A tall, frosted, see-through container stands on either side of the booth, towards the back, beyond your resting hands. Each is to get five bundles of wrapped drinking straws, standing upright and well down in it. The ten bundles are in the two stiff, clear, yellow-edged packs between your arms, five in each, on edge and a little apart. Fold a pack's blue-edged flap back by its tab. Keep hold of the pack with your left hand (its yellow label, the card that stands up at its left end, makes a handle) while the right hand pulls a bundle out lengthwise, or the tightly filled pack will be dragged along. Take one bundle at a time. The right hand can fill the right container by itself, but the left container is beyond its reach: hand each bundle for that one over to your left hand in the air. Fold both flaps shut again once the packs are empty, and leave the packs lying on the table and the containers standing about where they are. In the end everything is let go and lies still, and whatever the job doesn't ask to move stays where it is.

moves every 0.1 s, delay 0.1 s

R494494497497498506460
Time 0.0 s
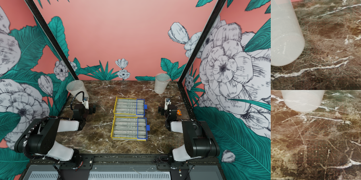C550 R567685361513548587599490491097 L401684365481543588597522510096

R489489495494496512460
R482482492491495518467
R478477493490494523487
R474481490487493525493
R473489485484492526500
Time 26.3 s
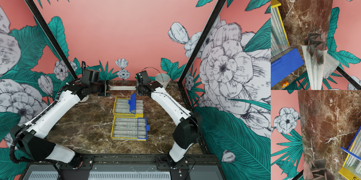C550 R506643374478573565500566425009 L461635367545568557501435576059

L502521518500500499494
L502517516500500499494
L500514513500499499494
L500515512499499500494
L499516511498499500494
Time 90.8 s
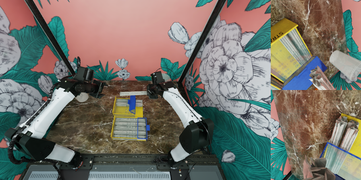C550 R523648366474582551503553415008 L451633361538577552531437572060

R465478524515500507500 L522493503498491485500
R469476523514500507500 L517494502499494488500
R472474524515500508500 L514493502500494489500
R474473525515500508500 L512495502500495490500
R473473524515499508500 L513494501500496491500
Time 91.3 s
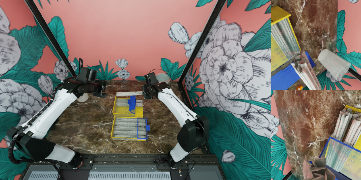C550 R516650367476581553503555417008 L457632362541573554513437576060

R473474523514499508500 L513492500501496492500
R474473523514499508500 L512491500502497492500
R475473523514499508500 L511493499501498493500
R475473522514499508500 L510492500501498493500
R475473522513498508500 L510492500501498493500
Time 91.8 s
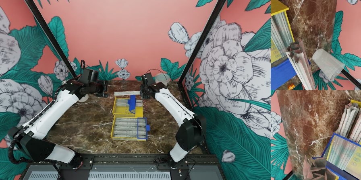C550 R512650368476580555503557418008 L459632363541572556505437577060

R477473521513498509500 L509493499502499494500
R480473521513498509500 L508494499502500495500
R483474519512499508500 L507494498502501496500
R483475519512498508500 L506492498502502497500
R483475519512498508500 L506492497502503497500
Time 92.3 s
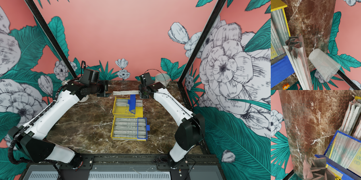C550 R510649369476580556503558418008 L460632363542571558501437577060

R483475519512498508500 L506493497502503497500
R484476517511498508500 L506493497501503497500
R487480515509498507500 L505496498501502498500
R490486511507499506500 L504498499
R493491508505499504500 L503499499
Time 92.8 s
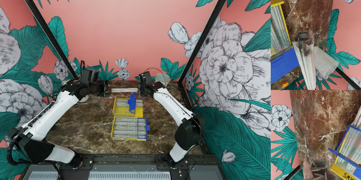C550 R507644373472574561501564423008 L461630363543569558500435576060

R496495505503499503500
R498498502
hold
hold
R502502499
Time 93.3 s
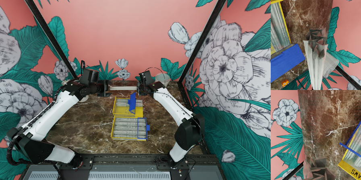C550 R506642374469571563499566425008 L461630363544568558500435576060

R502502499
R502502499
R502502499
R502502499
R501502499
R501502499
R501502499
R501502499 L498511509
R501502499 L498520515499500500500
R500502499 L498526520
R501502499 L499522517
R501502499 L499523519499501501495
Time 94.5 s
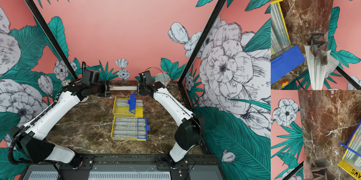C550 R506642374469571563499566425008 L462634365545568558500435576060

R501502499 L499521518499501502495
R500502499 L499521518500501502494
L499521517500500502494
L499519514499500501494
L498518514499500501494
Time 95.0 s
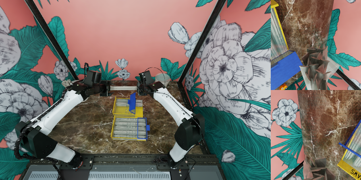C550 R506643374469571563500566425008 L462637369545568558500435576052

L497518514499500502494
L497520513499500502494
L497521513498501502494
L497519511498501502494
L497516509498501502494
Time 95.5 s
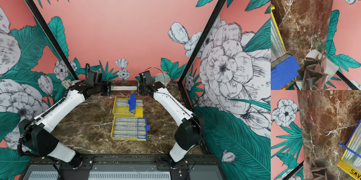C550 R506643374469571563500566425008 L462640372545567559499434576040

L497513507499501502494
L497512506499501502494
L497512506498501502494
L497513505498500502494
L497512505498500502494
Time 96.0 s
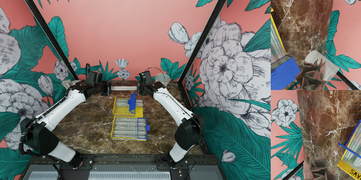C550 R506643374469571563500566425008 L462641372545567559500434575031

L498507503499500501494
L499503502500500501494
L500500501500500500494
L500500500500500500494
L500500500500500500494
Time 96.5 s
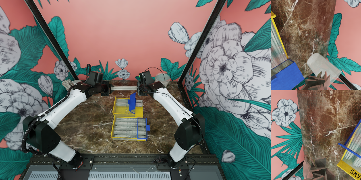C550 R506643374469571563500566425008 L462643373544568558501435576019

L500501500500500500494
L500501499500500500494
L500501499500500500494
L500501499500500500495
L500500499500500500495
